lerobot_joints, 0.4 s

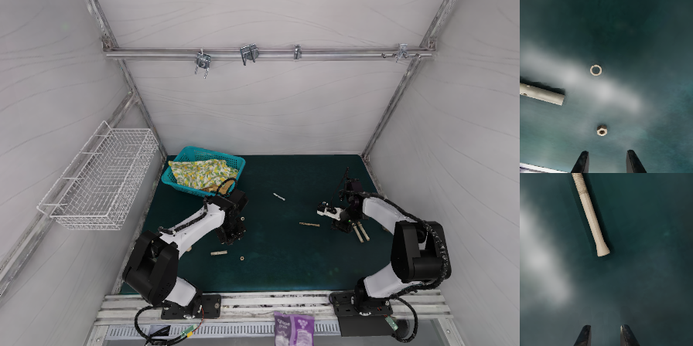R joints 0 90 53 -45 -13 -62, 282 -259 50, 13 23 -97, 89 -46 1, 22. L joints -32 85 58 -60 5 -60, 211 155 85, -1 -10 -100, 49 -87 8, 27. Camera -126 68 882, 65 -2 -76, -2 -100 1
{"right_j1.pos": -0.1, "right_j2.pos": 89.9, "right_j3.pos": 52.8, "right_j4.pos": -45.4, "right_j5.pos": -13.4, "right_j6.pos": -61.5, "right_grip.pos": 23, "left_j1.pos": -31.8, "left_j2.pos": 85.4, "left_j3.pos": 58.2, "left_j4.pos": -60.3, "left_j5.pos": 4.8, "left_j6.pos": -60.3, "left_grip.pos": 29}

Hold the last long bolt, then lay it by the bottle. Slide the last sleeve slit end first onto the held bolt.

{"right_j1.pos": 7.0, "right_j2.pos": 100.0, "right_j3.pos": 62.1, "right_j4.pos": -48.4, "right_j5.pos": -14.0, "right_j6.pos": -72.6, "right_grip.pos": 24, "left_j1.pos": -29.9, "left_j2.pos": 83.8, "left_j3.pos": 53.7, "left_j4.pos": -58.8, "left_j5.pos": 2.7, "left_j6.pos": -82.7, "left_grip.pos": 30}
